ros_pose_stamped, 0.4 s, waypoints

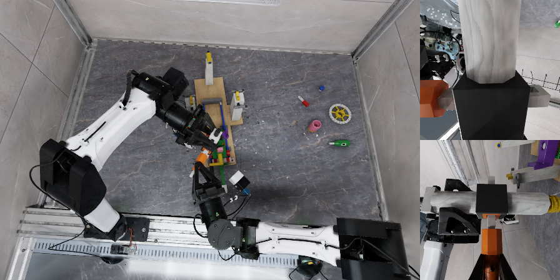R 165 49 220, 92 38 -2, -9 16 -98, 15. L 231 9 253, -43 -87 -24, 90 -40 -15, 28. Camera 23 20 829, 34 1 -94, 6 -100 1
right_pose: {position: {x: 0.1645, y: 0.0489, z: 0.2204}, orientation: {x: -0.555, y: 0.450, z: -0.334, w: 0.615}}
right_gripper: {position: 0.0153}
left_pose: {position: {x: 0.2307, y: 0.0088, z: 0.2526}, orientation: {x: 0.634, y: 0.469, z: -0.546, w: 0.283}}
left_gripper: {position: 0.0276}

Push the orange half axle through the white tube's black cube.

right_pose: {position: {x: 0.1881, y: 0.0301, z: 0.2170}, orientation: {x: -0.544, y: 0.468, z: -0.349, w: 0.602}}
right_gripper: {position: 0.0000}
left_pose: {position: {x: 0.2210, y: 0.0101, z: 0.2547}, orientation: {x: 0.621, y: 0.482, z: -0.561, w: 0.258}}
left_gripper: {position: 0.0136}
